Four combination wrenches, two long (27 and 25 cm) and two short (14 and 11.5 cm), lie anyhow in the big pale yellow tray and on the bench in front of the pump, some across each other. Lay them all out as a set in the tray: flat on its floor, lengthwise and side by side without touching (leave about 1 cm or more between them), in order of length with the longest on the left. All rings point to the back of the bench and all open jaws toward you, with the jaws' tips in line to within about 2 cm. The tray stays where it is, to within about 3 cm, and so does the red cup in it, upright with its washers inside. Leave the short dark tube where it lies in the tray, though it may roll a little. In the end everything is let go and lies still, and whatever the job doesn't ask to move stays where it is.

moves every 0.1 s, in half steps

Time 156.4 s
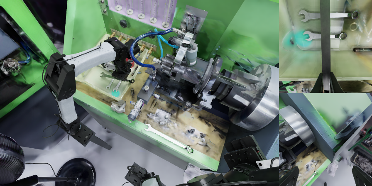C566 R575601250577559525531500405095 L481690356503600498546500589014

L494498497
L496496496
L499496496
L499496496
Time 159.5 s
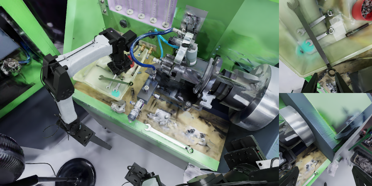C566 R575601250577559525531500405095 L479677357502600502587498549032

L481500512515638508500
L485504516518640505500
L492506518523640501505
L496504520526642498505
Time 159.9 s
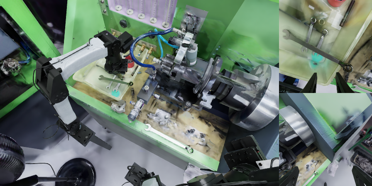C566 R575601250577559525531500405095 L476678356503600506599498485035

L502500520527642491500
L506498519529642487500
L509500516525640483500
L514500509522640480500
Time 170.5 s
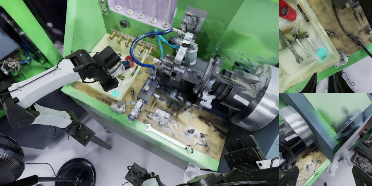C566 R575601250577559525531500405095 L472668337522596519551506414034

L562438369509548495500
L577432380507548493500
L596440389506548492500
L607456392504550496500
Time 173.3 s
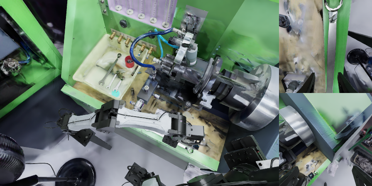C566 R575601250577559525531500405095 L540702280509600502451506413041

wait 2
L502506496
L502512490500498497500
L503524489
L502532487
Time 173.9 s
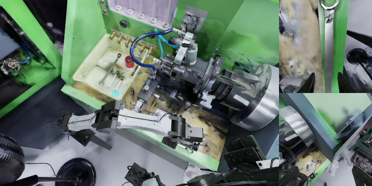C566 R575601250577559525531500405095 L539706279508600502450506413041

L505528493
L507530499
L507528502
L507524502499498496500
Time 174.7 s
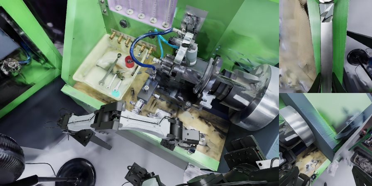C566 R575601250577559525531500405095 L539711277509600501450505414019

L500518506503496500482
L500518506503496500483
L500518506503496500483
L500518506
L495512507503496503490
L491504508503496506490
L486478508504496507490
L486450508503494509490
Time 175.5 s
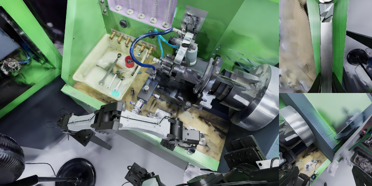C566 R575601250577559525531500405095 L538711277508600501450505414019

L487402507499480501490
L494358505495466491490
L487324507488438475490
L476294509483414464490
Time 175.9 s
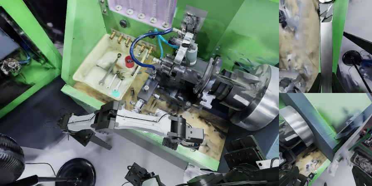C566 R575601250577559525531500405095 L538699277509600501464504407019

L444280522483402458490
L424280532486398456490
L399312550490408463490
L386344562496418469490
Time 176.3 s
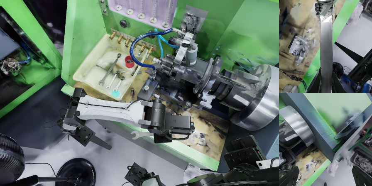C566 R575601250577559525531500405095 L525670280526597501507499400019

L374382576499430476490
L366404588501438480490
L364428604505448482490
L364442615506454483490
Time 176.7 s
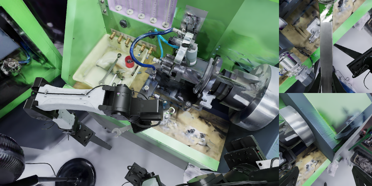C566 R575601250577559525531500405095 L504658292529595508533497406019

L365462619509462486490
L369476621509468489490
L381490627507474496490
L389498630506480500490
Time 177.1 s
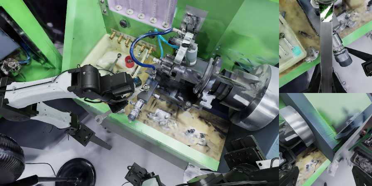C566 R575601250577559525531500405095 L483657312528595515552498415019

L404506635501484507490
L414512637498486510490
L427516642494486514490
L435522645492486518490
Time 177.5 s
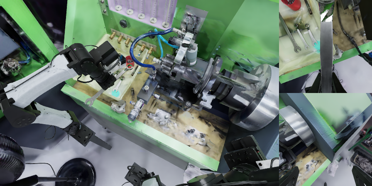C566 R575601250577559525531500405095 L470661334519597516565500424019

L448526647491486517490
L455522651494486514490
L456528653498482510490
L456536653501480510490
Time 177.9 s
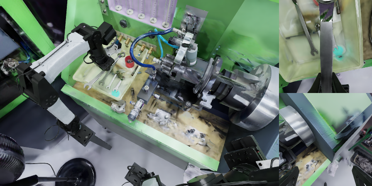C566 R575601250577559525531500405095 L460671362505600507575501434019

L455550648504478507490
L455560648508476506490
L454572644514476503490
L451578641518474502490
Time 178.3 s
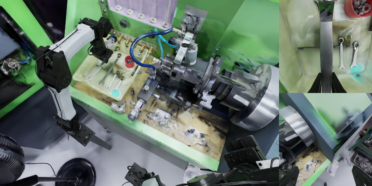C566 R575601250577559525531500405095 L453687382500600503583501445019

L457582622520478501490
L462580609520480501490
L476566577518486499490
L483558549514490501490
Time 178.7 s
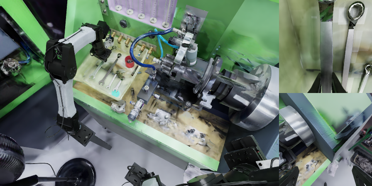C566 R575601250577559525531500405095 L448703395500600506588503452019

L486536524510494502490
L490520512507496502490
L488504511507496502490
L488494511506496503490
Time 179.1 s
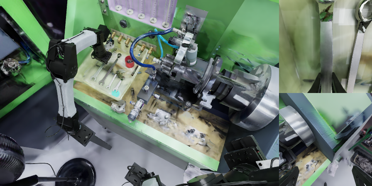C566 R575601250577559525531500405095 L448709395500600506588503453019

L488490511506496503490
L488490511506496503490
L488488511506496503490
L487488509506496503490
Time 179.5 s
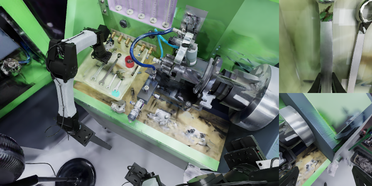C566 R575601250577559525531500405095 L448709396500600507588504453019

L488490508506496503490
L491490508504496502490
L496490504
L499490501
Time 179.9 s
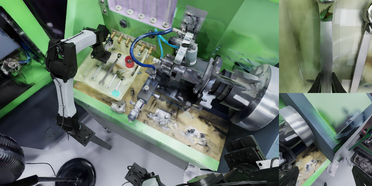C566 R575601250577559525531500405095 L447709396498600508588505454019

L501490501
L501490501
L501490501
L501492501
L501492501
L501492501
L501492501
L501492501
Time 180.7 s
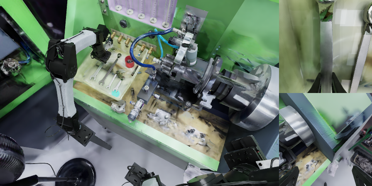C566 R575601250577559525531500405095 L447708397498600508589505454019

L501494501
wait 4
L503510503
L503520506503500500490
L503528503
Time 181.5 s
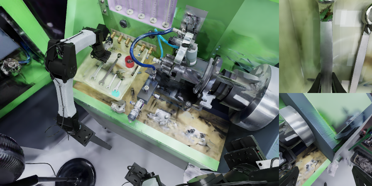C566 R575601250577559525531500405095 L447708397498600509589506454019

L501536499499500501490
L500532494496500501515
L499526496496500501515
L500526494496502501513
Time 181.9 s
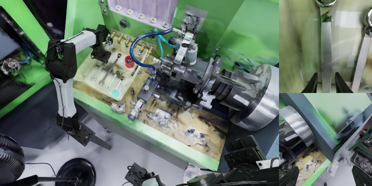C566 R575601250577559525531500405095 L447709397499599510589506455032

L500526494
L500526494
L499526493
L498520489494500503500
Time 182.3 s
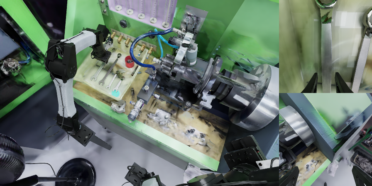C566 R575601250577559525531500405095 L447709398499599511589506455032

L495512483491500503500
L495486483491500503500
L496460484491500503500
L499420482499500499500
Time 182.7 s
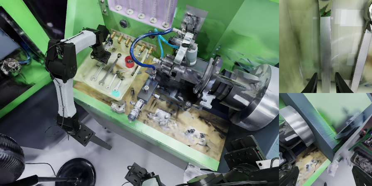C566 R575601250577559525531500405095 L446708396498600508589505454032

L502384485510500493500
L497366456523500484500
L495360433533498477500
L488380399536498472500
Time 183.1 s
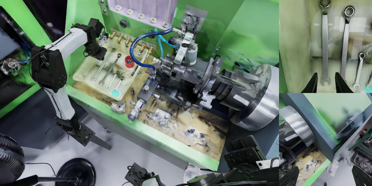C566 R575601250577559525531500405095 L445688388504598520589506455032

L487400392538496470500
L487418395538496470500
L490422401538494470500
L494438426531496474500
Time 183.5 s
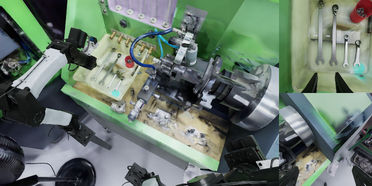C566 R575601250577559525531500405095 L441674368516591539591503458032

L496452449525496480500
L502478479513498488500
L506498495503498492500
L507504505
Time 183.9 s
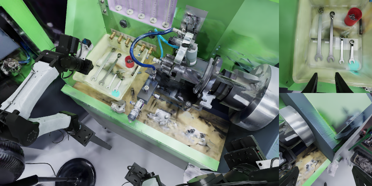C566 R575601250577559525531500405095 L440669363520586546591501459032

L507504507
L507504507
L507504507
L505504506
